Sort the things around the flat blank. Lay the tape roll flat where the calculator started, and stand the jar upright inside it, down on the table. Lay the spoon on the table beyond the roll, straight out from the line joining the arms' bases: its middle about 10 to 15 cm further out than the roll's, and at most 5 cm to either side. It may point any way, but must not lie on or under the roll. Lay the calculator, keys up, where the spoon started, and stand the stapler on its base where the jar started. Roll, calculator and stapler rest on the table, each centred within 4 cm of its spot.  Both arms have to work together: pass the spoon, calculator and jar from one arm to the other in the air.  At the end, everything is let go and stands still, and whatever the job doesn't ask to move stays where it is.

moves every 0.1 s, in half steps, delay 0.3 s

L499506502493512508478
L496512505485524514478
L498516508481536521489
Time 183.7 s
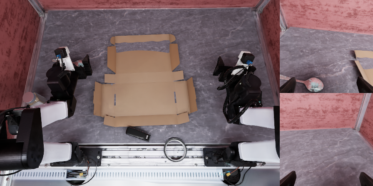C572 R589667346510520597599501489094 L429669346498531595599490505094

L498512512479542527500
L508516509477548528500
L511522504475550528500
L511528499471552527500
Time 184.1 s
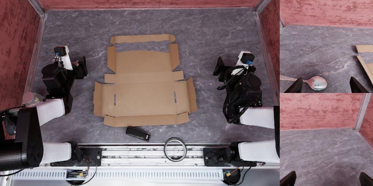C572 R589667346510520597599501489094 L427671347504537593600496497073

L512536495468552528500
L511540491468552528500
L512542489469550526500
L510542486467550525500
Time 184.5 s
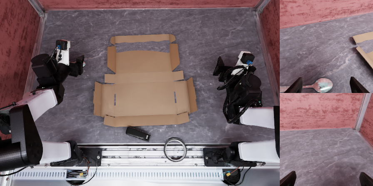C572 R589667346510520597599501489094 L425671350517547587597508477073

L509540486467550525500
L507536483468550523500
L506536481468550523500
L505536476466550523500
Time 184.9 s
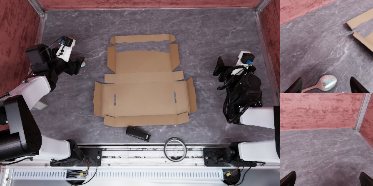C572 R589667346510520597599501489094 L425674352527561575588517455073

L506536475466550521500
L506536473466548521500
L504536472464548522500
L503536470463546524500
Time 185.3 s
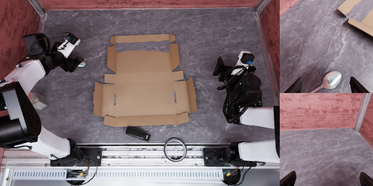C572 R589667346510520597599501489094 L424677354532573560573521435073

L501534469463546524500
L502534465463548524500
L503534463461548524500
L501534463461546524500
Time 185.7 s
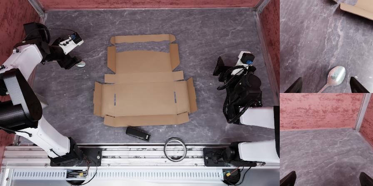C572 R589667346510520597599501489094 L422679356533583545556521420073

L502534461459546525500
L500538458459544523500
L500542458460542521500
L502546454466530515500
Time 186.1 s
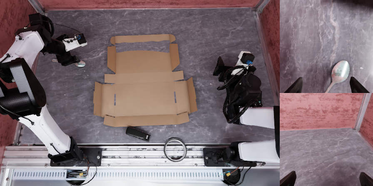C572 R589667346510520597599501489094 L421682358528592529535518408073

L502546454472520508500
L503534457478512504500
L504530461481508500500
L507532463482506498500
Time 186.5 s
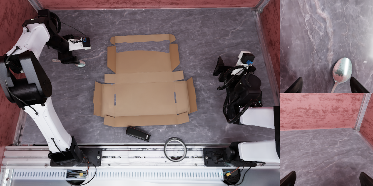C572 R589667346510520597599501489094 L420688359521597515517511402073

L507536463482504497500
L509540465484504497500
L508540467484504497500
L508538469486504498500
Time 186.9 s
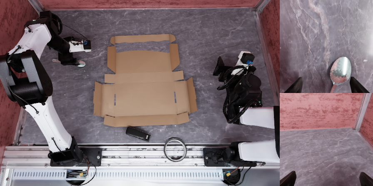C572 R589667346510520597599501489094 L419690358520597512514509401073

L507532471486504498500
L508528469486504498500
L507522471484504497500
L508520469484504497500
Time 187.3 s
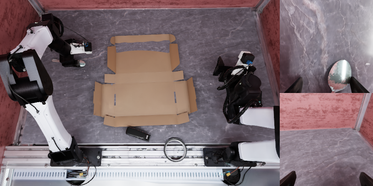C572 R589667346510520597599501489094 L420693357520597511514509401073

L509520469484504497500
L509518469484502497500
L508518469486502498500
L507516471486502498500
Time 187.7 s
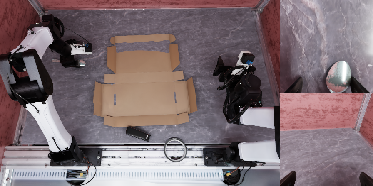C572 R589667346510520597599501489094 L419694357520597512514509401073

L506516473486502498500
L506516475488502498500
L507514479490500499500
L505514485492500500500
L505514485492500500500
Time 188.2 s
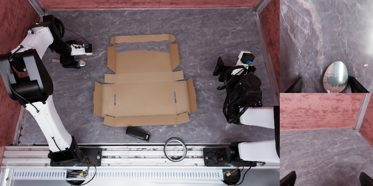C572 R589667346510520597599501489094 L420694356520597509513507401073

L504512487494500500500
L501512490
L501512490
L500512492
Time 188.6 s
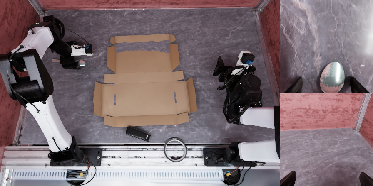C572 R589667346510520597599501489094 L420694355521598507513505401073

L500512492
L500512492
L500512492
L501512490
L500512492
L500512492
L500512492
L500512492496500499460
L500512492496500499460
L507482498502498501460
L511452491502494501465
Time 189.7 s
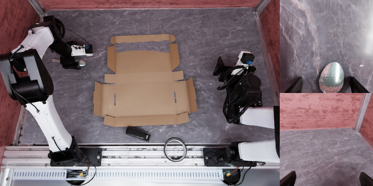C572 R589667346510520597599501489094 L420694354521598506513503401064

L518426483502492501467
L518422483502494501467
L529402488504482499467
L535380502513468500490
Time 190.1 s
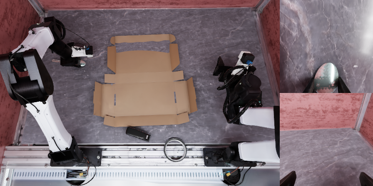C572 R589667346510520597599501489094 L421694352521598503512501401035

L534374511517464499490
L543382516520456498490
L548402519518448497490
L557418520516440497490
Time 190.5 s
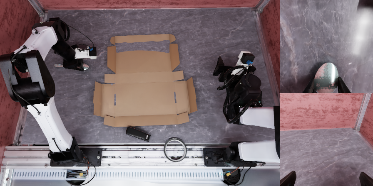C572 R589667346510520597599501489094 L427690347522598496518492402035

L561422527518436495490
L560420535523432494490
L558416543525430495490
L557416547526430496490
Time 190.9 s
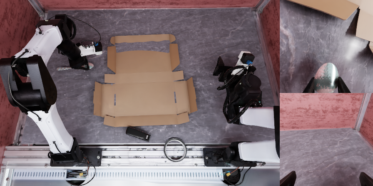C572 R589667346510520597599501489094 L435684343521598497537489408035

L557416547527430494490
L555418544525430493490
L555416544527430494490
R473496487496496499500 L548416546527436494490
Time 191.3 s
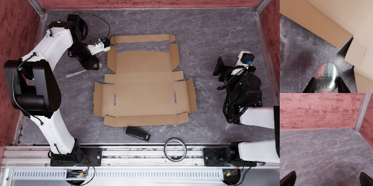C572 R589667346510520597599501489094 L446682342519598500561488422035

R446492473495492496500 L543416545527442494490
R426486460493490496500 L538416547528448492490
R448486465495496494500 L525418548530458492490
R456494466491500495500 L527416548531460493490
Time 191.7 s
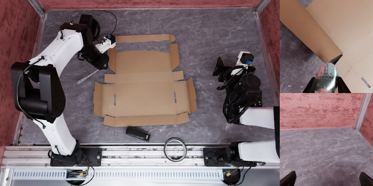C572 R587667345509521597600500491094 L455681342517598504580488442035

R456504461487502494500 L531412547531460493490
R441502453485500493500 L538410547532458491490
R457500462489502495500 L533412548532464491490
R465504464487504494460 L535408551533462489490
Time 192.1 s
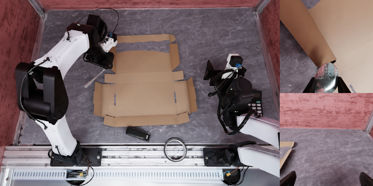C572 R574663340501522598600498499094 L460681341514599505590489457035

R461506463485504493460 L536406553533460489490
R445496460487502494475 L542404553535458490490
R456484472492502498500 L538404554535464488490
R462480474494506498500 L537406551533464487490
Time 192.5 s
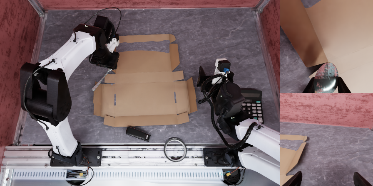C572 R563663333497527596600494505065 L465680340512599505595490471035

R457482470493504496500 L536406553533460487490
R442480463493502496500 L542404555533458487490
R458478472494504498500 L537408551531464489490
R464478474495506496500 L540412548529464488490
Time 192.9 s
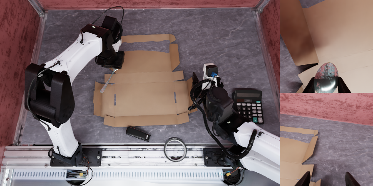C572 R553663327492532594599491511051 L470679340510599508598491484035

R459482471493506496500 L537418543526462489490
R444480464493502496500 L540422540524458489490
R456484472493504496500 L534430538523464488490
R464488474494506494500 L534434538520462489490
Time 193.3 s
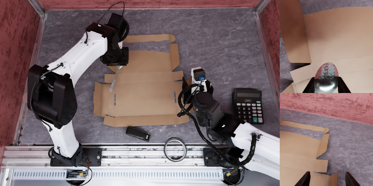C572 R542661321488536593598489517051 L475675342509599513600492498035

R459488471494506492500 L534436538520460489490
R444484464492502491500 L538432539520458489490
R458484472495502494500 L536434534520466489490
R462486476495504494500 L536432534521464488490
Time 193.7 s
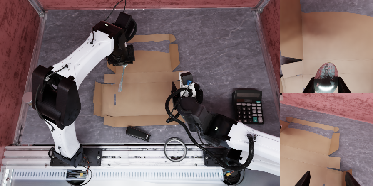C572 R531659316484539591597488522051 L481673342507599514599492512035

R458490474494504492500 L534434533521460488490
R444488472494500492500 L536432534520460489490
R455488478496500492500 L534434533520464489490
R471496497498504493500 L530434530520466489490
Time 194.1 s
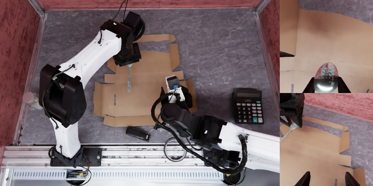C572 R521657310481544588595487527051 L486672342504599515596492526035

R481504513500506494500 L524436530518468489490
R481506519500506494500 L522436530520472489490
R483502520 L522438532520474489490
R481494519502502501500 L518438529520478489490
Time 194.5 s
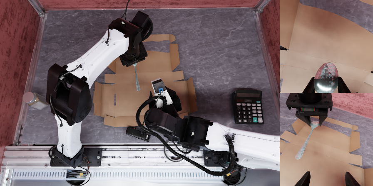C572 R511657307479547585594485532051 L491671342502599515592492539035

R484492518 L518438531521480488490
R481492515 L516438530521482488490
R479492514501500503500 L518438531520484489490
R478490516 L520438531520484489490
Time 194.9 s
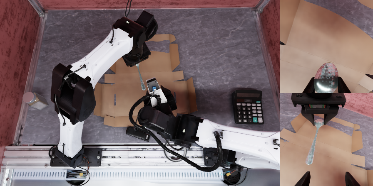C572 R508660309481549585593483531051 L493671342500599515588492547035

R481490515 L518440531520486489490
R486488512 L512440529520488489490
R491488510 L509440530520490489490
R493486508 L509440532520492489490
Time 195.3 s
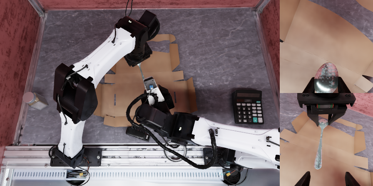C572 R506661310481550585593483532051 L494671343500599515586492551035

R493486508 L509440532521494488490
R496486507 L509440530520494489490
R496486507 L508446528520494489490
R496488507 L507452523518496491490
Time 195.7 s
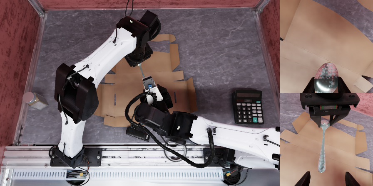C572 R505662310480550584593483532051 L495670343499599515585492553035

R498492506 L504464514513498493490
R499496502 L503468509508500494490
L503476505506500495490
L501488503
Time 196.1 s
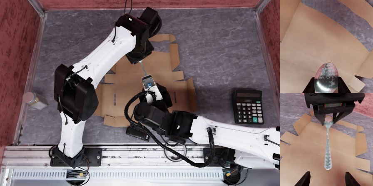C572 R504660311480549585594484532051 L496667345501598520583488554035

hold
L499506497
L499508497
L499508497
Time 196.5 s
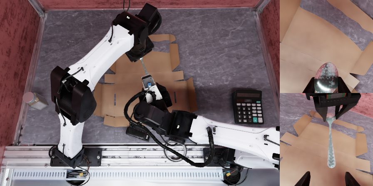C572 R504660311480549585594484532051 L496663346503597524583484554035

L499508497
L499508497
L499508497
L499506497
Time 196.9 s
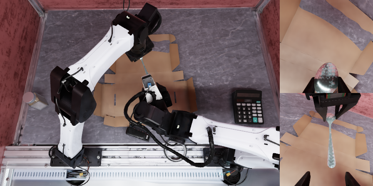C572 R504660311480549585594484531051 L496663346503597524583484554035

L499506497
L498504499
hold
hold
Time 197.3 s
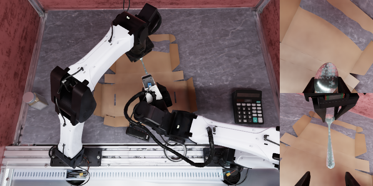C572 R505660311480548585594484531051 L496663346503597524583484554035

hold
R500510515501498498494
R499516525501498498494
R497520530
R494520527
